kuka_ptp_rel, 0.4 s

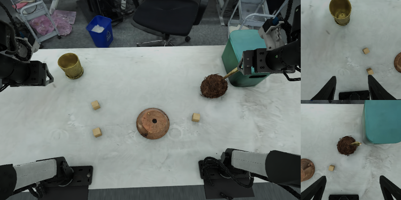R joints -14 76 97 -83 -6 -12, 273 -360 299, 47 -1 -88, 0 -100 1, 94. L joints 7 77 92 -83 5 7, 272 325 268, 38 -5 -92, -4 -100 4, 55. Camera -59 -8 728, 46 -3 -89, -4 -100 1

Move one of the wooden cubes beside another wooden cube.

L: PTP_REL {A1 -6.74, A2 1.90, A3 -6.98, A4 3.91, A5 -3.35, A6 -11.40}
L: GRIP(54.5)
